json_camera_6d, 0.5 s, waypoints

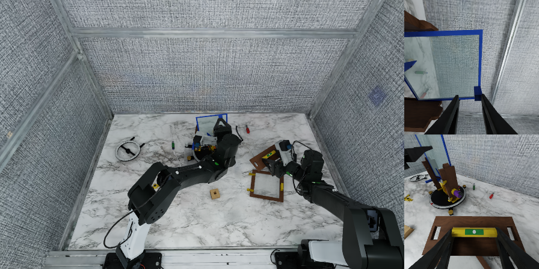R 286 91 887, -52 -37 77, 83 -44 35, 68. L 74 -43 866, -7 -75 66, -10 -65 -75, 38. Camera 885, 0 -63 -78
{"right": {"position": [0.286, 0.091, 0.887], "rotation": [-0.209, -0.819, -0.534, 0.826, -0.440, 0.351], "gripper": 0.068}, "left": {"position": [0.074, -0.043, 0.866], "rotation": [-0.992, 0.123, 0.028, -0.102, -0.652, -0.751], "gripper": 0.038}}

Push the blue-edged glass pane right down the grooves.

{"right": {"position": [0.286, 0.091, 0.887], "rotation": [-0.208, -0.819, -0.535, 0.823, -0.442, 0.357], "gripper": 0.027}, "left": {"position": [0.079, -0.051, 0.859], "rotation": [-0.992, 0.120, 0.043, -0.111, -0.642, -0.758], "gripper": 0.039}}
